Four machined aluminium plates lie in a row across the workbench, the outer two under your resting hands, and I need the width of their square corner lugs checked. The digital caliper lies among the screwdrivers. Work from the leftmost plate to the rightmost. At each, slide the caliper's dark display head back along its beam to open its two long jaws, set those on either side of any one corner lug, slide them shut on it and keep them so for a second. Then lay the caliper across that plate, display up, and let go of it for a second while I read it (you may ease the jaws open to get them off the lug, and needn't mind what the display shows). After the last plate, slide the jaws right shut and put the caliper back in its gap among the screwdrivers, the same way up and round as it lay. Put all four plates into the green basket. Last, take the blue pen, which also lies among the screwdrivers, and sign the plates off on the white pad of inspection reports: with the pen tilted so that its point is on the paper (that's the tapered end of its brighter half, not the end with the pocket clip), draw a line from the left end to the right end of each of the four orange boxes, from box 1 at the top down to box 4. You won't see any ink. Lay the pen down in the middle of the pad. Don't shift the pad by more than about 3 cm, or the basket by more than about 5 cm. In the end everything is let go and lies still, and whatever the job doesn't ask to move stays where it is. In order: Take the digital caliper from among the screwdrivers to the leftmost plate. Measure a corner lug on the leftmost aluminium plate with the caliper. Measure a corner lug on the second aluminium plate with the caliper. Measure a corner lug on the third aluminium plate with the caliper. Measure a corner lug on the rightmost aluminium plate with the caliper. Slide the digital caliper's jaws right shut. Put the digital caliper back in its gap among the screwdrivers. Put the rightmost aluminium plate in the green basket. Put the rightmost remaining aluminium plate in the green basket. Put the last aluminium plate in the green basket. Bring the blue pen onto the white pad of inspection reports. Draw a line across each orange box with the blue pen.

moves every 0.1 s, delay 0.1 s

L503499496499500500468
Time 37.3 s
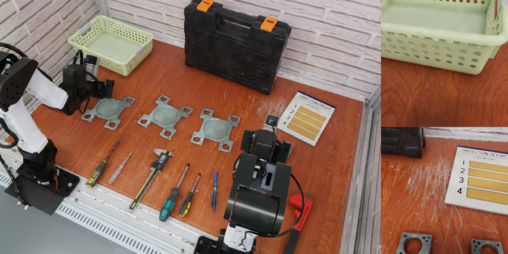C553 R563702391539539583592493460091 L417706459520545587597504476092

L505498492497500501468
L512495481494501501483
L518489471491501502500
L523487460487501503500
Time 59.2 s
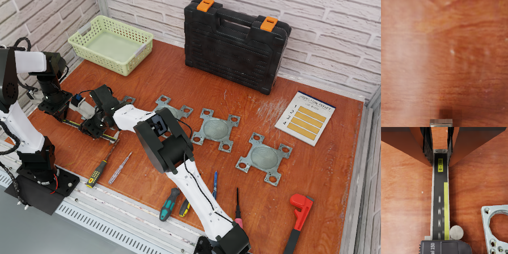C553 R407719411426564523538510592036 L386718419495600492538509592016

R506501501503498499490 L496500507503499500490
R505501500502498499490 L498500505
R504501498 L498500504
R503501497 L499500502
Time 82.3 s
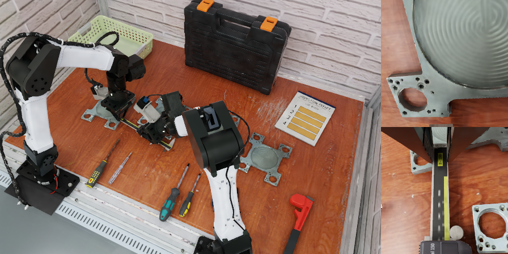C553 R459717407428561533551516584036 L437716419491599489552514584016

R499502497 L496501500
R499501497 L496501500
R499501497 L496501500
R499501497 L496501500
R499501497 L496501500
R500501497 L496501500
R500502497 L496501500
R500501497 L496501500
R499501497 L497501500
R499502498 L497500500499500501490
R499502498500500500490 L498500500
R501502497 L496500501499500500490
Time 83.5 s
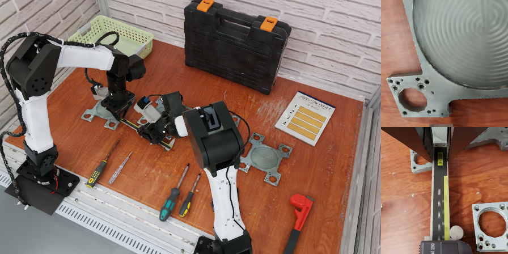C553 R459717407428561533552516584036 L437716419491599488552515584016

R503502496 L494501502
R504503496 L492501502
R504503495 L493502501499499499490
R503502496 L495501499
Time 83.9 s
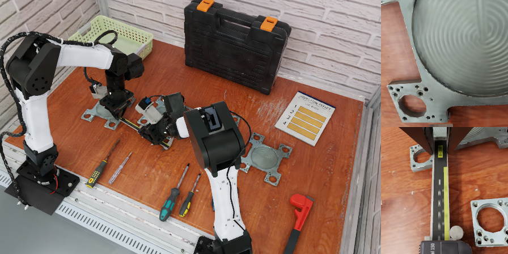C553 R460717406427560533552516584036 L436716420491599488552515584016

R501502496 L497501498
R500502497 L498501498
R500502497 L498501498
R501502497 L498501498
R501502497 L499501498
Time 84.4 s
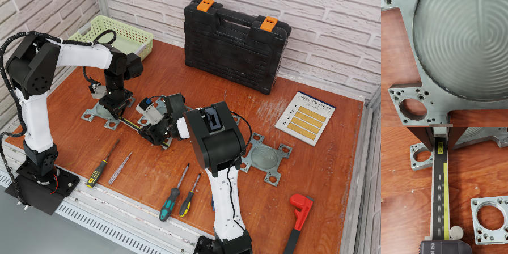C553 R460717406427560533552516584036 L435716420491599488552515584016

R501502497 L499501498
R500501498 L499499499
hold
hold
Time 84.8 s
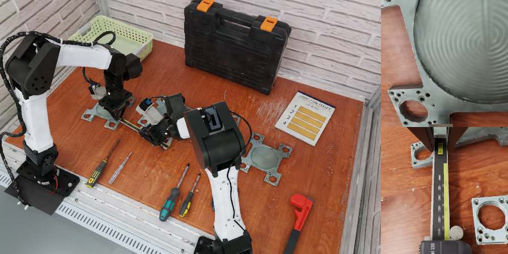C553 R460718406427560533551516584036 L435717420492599487552515584016

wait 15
R497500503 L503500498
R494499505500501501490 L507501496499501500490
R492499507 L509501495
R491499508 L511501494
R491499509 L511501495
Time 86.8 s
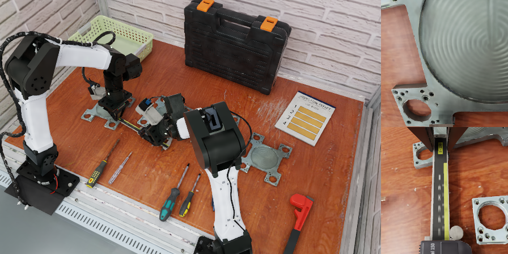C553 R460717405427560532551516585036 L435716419492599487551516584016

R492499510 L510501496
R492492510502501500490 L511495497501500498490
R492486510503502499490 L511489497502501497490
R495476513506502496490 L514480501504501494490
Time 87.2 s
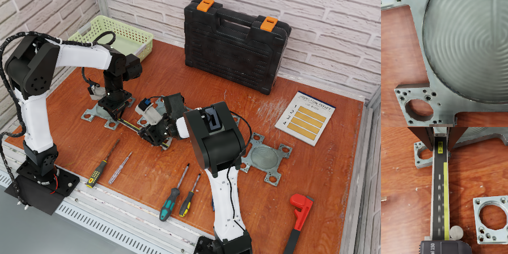C553 R459717405427561531551517585036 L434716419491599486551516585016

R499466517508502495490 L518472505506501491490
R510470529509502494490 L530477517506501489490
R519480539509502494490 L539487527506501489490
R525492544508502495490 L547499534504501489490
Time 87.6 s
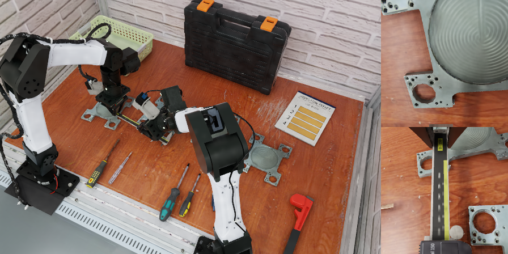C553 R460710407430563533551511586036 L435709421493599492551511586016

R528502545506502496490 L551509535502502489490
R527508544505501497490 L551515534501501490490
R526509543505501497490 L550516532501501490490
R520506537505501497490 L545513526501501490490
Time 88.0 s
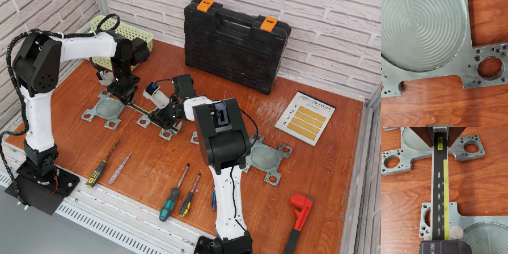C553 R469710418433565536551505586036 L444709432496600496552505585016

R515504531505501498490 L539511520501501490490
R507502523505501499490 L532509511500501491490
R502501518504501500490 L527509506499501492490
R500501516504501500490 L525508504499501492490
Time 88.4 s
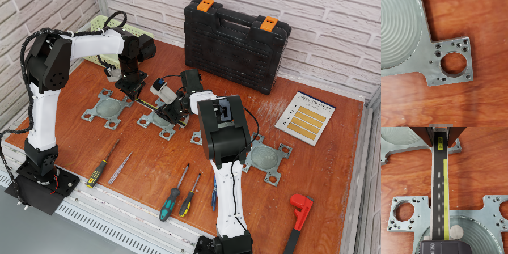C553 R474711423435566537552503586036 L449710437498600498552503585016

R500501516504501500490 L524508503499501492490
R500501516504501500490 L524508503499501492490
R499501516504501500490 L524508503499501492490
R499500514504501500490 L523507503499501492490
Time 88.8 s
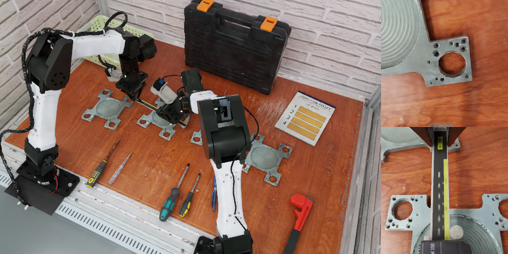C553 R475712424435566537551503586036 L449711438498600498552503586016

R498497512504501501490 L520503502499501492490
R498493510504501501490 L516499500500501493490
R497492508504501502490 L514498499500500494490
R496492507503501502490 L512498497499500495490
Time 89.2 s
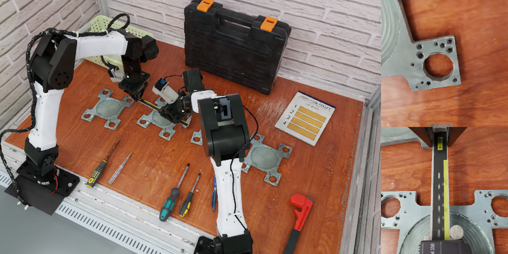C553 R476713426436567538552501585036 L451712440499600499552501585016

R496493505503500502490 L511498496498500495490
R495493504502500503490 L509498496498500496490
R495494503502500503490 L507498495498500496490
R495494502501500503490 L506499495498499497490
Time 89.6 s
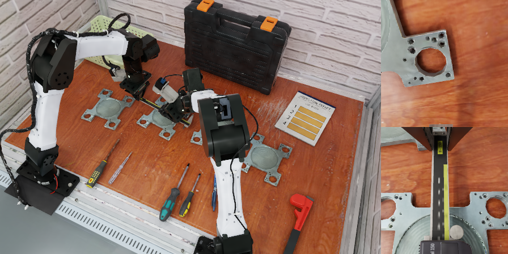C553 R476713427437567539553500585036 L453712440501600500553500585016

R495494502 L504499496498499497490
R496495502 L503499497
R497495502
R497495502
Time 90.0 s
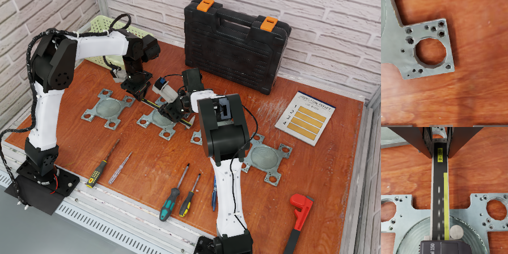C553 R476713427437567539553500585036 L454712439503600498553500585016

R498495501
R498495501 L498500500
R498495501 L497500501
R499496501 L496500502
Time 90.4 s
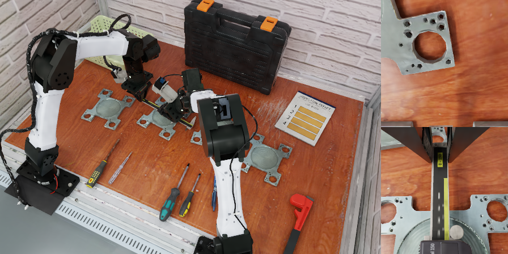C553 R475713427436566539553500585036 L455712438505600497553500585016

R499495501 L496500502
R499496501 L496500502
R499496501 L496500502
R499496501 L496500502
R499496501 L496500502
R499496501 L496500502
R499496501 L497500501
R499496501 L497500501
R500496501 L498501501
R500497501 L498501502
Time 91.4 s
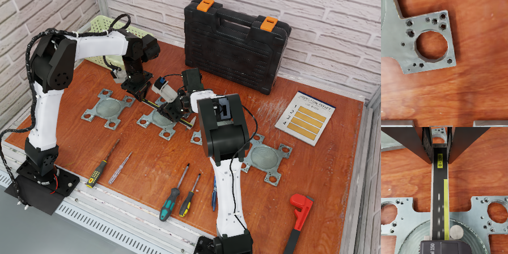C553 R475713427436566539553500585036 L455712438505600497553500585016

R500497501 L498501501
R500497501 L498501501
R500498501 L498501501
R500497501 L498502501
R500498501 L498502501
R501498501 L499502501
R500498501 L498502500
R500504500499500499490 L498505500499500500490
R499510499498500498490 L498509499497501498490
R499514499497500496490 L498514498496501497490
R499516499497500495490 L498519498496501496490
R500517499497501494490 L500519499496502495490
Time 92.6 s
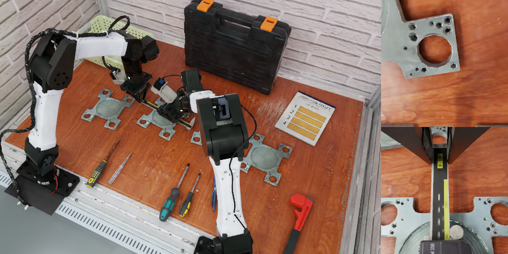C553 R474714427436566538552501586036 L454713438506600496552500586016

R502516500498502493490 L501519499497502494490
R503512501499502494490 L503514501498503495490
R504509501499502495490 L503510501498503496490
R504505502500502496490 L504505502499503497490
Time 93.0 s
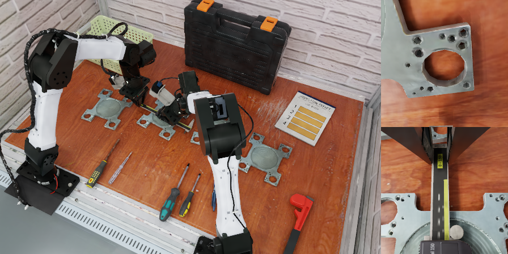C553 R473717426437569536551502586036 L453717437509599494551501586016

R504505501500502496490 L503505501499503497490
R504505501499502496490 L503505501499502497490
R504505501499502496490 L503505501498502497490
R503505500499501497490 L502504500498502498490
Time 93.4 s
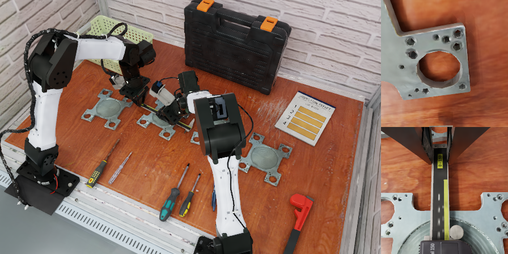C553 R474717427438570537552501586036 L453718438510599494552500586016

R503505499 L502504499
R503505498 L501504498
R502505498 L501504498
R502505498 L500503497
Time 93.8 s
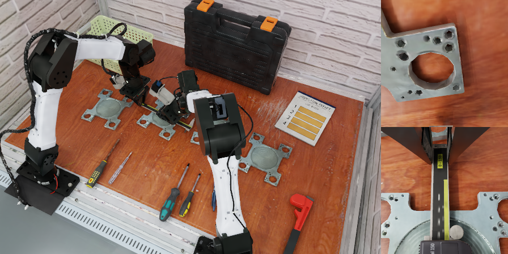C553 R474717427440570537552500585036 L454718438512599494552499585016

R501504498 L500502498
R501503499
R501502499
R501502499
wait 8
R500501499500499500520 L499499499500500501521
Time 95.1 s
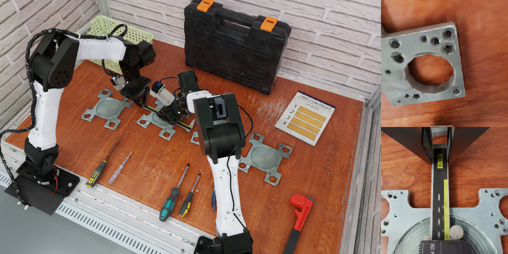C553 R474718427440571537553500585036 L454719438512599493553499585016

R500501499500500500520 L500499499500500501521
R500502499500500500515 L499499500500500501518
R502505496 L496500502
R504507495497501497500 L495502502501500503500
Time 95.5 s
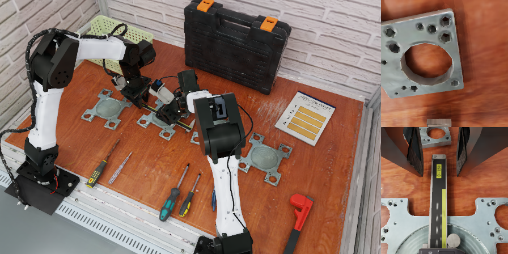C553 R473717428438569538552499585055 L455718438515599492553499585035

R504507494497501497500 L496502501
R504507494497501498500 L496501502
R504507495497501498500 L496500502
R504507496498501498500 L497492502
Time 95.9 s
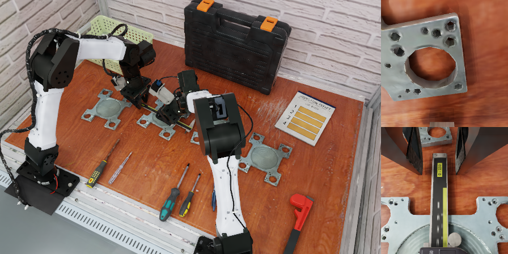C553 R473717428438569538552500585055 L455719437513599491553500585035

R504507497 L499484501
R503506498 L497470502504512504500
R502504498 L494459502507523507500
R501503499 L489462503512539510500
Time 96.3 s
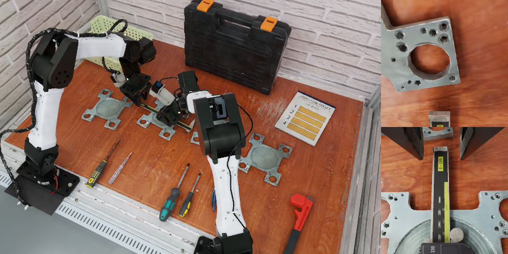C553 R474718427439570537552500585055 L454715439510599493555500583035

R501503499 L485469501515551513500
R501502499 L483477500516553513500
R501502499 L484479504517550510500
L487483505515539507500
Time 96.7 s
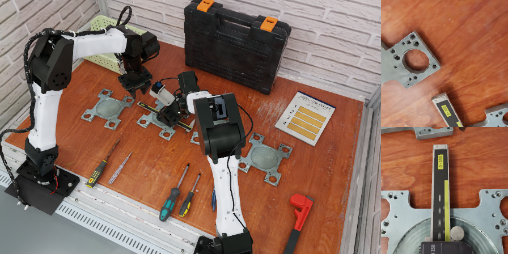C553 R474718427440571537553500585055 L452708439498600502585500553035

L492485507513530503500
L499488508510519501500
L501490507508512499500
L503491506506507498500
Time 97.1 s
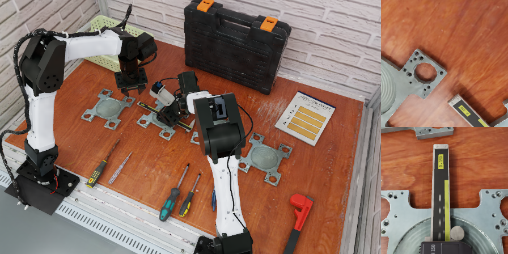C553 R474718427440570537552500585055 L449706439494599511596502529035

L502491504505505498500
L502491503505504498500
L502491503505503497500
L502491503504502497500
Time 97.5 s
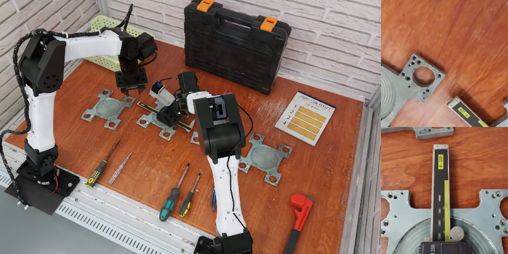C553 R474718427440570537552500585055 L449706440495599513597502525035

L502493502503501498500
L501497502
hold
hold
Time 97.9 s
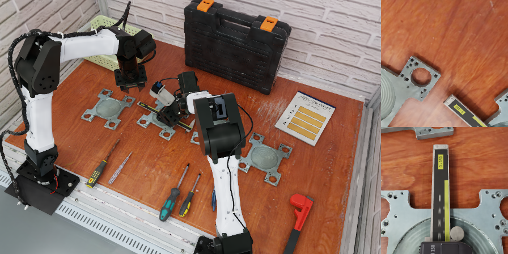C553 R474718427440570537552500585055 L449703441497599516597499523035

hold
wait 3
R500501499500500500465
R500501499500500500465
R500501500500500500481
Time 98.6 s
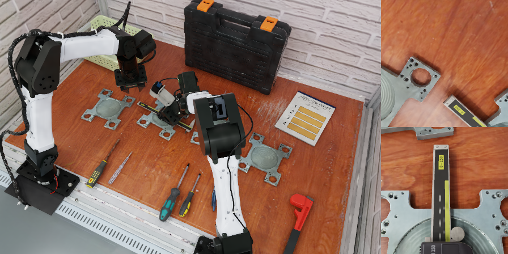C553 R474718427439570537552500585038 L449704441497599516597499523035

R500501500499500500485
R500501500499500500485
R500501500499500500485
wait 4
R500493500 L500501499499500500510
R500485500 L500501499499500500510
R500471500 L500501499499500500505
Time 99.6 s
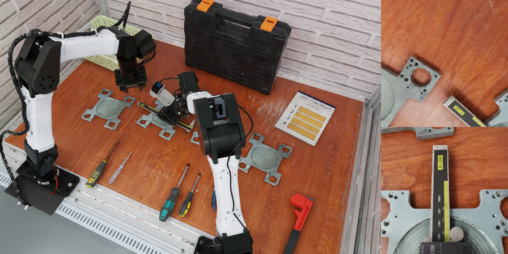C553 R474718427440571537552500585036 L449704441497599516597499523042

R499457501
R503446497503499501490 L503500495501506500500
R507435494505498503490 L506500491503511500500
R517437485508495505490 L514497481508525499500
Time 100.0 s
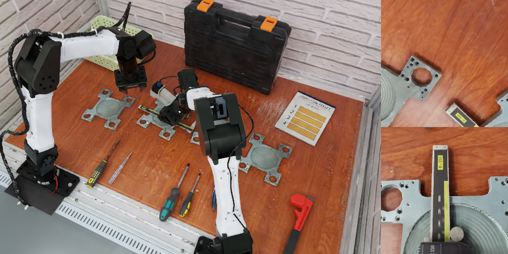C553 R475716423442576530553507585036 L449704440496599515598500522045

R526444476508493507490 L523491477513536496500
R532460465506490508490 L531484472518548492500
R532472458504488509490 L537482472521555488500
R528477455504486509490 L541483471522560485500
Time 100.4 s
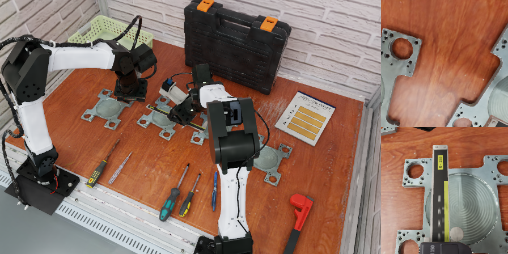C553 R487707414440575528551508586036 L453705427504598522599499486045

R526475454504485510490 L546483471521562482500
R526472455505485510490 L551482469518564478500
R526471456506485511490 L553480466515565475500
R524481457505486510490 L554478461511566472500
